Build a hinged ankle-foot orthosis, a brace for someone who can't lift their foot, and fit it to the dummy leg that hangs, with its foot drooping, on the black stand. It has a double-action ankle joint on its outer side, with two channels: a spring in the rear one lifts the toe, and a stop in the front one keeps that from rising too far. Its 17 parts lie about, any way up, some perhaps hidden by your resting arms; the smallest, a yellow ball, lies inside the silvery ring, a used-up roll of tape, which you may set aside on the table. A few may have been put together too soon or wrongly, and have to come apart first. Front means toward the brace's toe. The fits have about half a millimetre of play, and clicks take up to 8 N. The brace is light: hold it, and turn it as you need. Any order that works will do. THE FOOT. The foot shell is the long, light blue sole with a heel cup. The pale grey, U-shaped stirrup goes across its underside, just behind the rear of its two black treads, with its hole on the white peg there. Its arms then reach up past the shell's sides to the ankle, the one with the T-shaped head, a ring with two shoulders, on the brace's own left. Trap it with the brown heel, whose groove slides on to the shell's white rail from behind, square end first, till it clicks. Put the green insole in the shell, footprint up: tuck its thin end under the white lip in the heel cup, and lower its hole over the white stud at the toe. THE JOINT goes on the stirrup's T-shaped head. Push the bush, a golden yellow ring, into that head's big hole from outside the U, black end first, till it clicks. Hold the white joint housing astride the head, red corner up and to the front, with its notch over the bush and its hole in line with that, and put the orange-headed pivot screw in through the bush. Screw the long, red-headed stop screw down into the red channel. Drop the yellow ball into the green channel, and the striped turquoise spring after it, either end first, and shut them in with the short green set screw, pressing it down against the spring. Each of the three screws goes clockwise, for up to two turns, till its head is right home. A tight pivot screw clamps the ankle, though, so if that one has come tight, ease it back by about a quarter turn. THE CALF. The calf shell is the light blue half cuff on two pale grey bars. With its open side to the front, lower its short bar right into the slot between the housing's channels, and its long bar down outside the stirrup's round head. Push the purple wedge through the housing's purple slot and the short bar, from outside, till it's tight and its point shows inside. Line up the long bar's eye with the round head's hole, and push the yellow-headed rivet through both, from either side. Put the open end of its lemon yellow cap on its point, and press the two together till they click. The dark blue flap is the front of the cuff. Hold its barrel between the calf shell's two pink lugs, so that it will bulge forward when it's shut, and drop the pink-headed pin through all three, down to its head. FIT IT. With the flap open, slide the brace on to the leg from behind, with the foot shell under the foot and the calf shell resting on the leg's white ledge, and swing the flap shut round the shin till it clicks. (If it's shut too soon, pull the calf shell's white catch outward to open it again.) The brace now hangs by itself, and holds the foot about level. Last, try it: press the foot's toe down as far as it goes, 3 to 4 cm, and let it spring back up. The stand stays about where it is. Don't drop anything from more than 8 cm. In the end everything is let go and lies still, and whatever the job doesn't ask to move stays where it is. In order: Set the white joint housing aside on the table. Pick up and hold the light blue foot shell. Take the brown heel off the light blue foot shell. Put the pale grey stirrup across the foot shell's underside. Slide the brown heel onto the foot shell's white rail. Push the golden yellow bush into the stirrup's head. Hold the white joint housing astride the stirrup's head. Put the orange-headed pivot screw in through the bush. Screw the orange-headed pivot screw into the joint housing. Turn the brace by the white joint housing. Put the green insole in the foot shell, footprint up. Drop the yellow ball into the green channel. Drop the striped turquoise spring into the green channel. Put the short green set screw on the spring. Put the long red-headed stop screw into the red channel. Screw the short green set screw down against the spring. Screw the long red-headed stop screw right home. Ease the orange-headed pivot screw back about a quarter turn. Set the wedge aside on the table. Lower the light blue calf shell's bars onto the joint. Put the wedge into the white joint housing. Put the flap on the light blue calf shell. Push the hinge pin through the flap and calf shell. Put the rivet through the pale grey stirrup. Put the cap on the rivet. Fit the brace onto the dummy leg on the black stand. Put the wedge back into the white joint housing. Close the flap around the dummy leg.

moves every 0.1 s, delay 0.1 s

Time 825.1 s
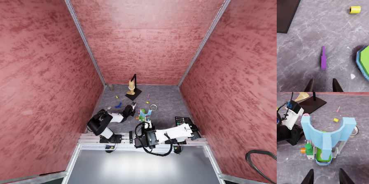C549 R518670312495551586600498507036 L490710361540562567586500448027

R499505509500501502500
R498511519500502504500
R499511518500502503500
R500509518500502504500 L504506505
R497505515501501505500 L507510510
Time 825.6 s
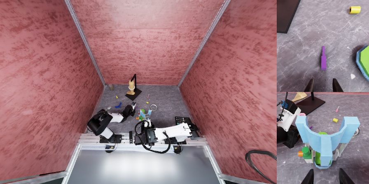C549 R518673316496551586600499505036 L490710361540563567586500448027

R498506515501501504500 L509511514
R499506515500501504500 L512502518
R499503511500500503500 L512492518504501496500
R499501509 L511491518505500496500
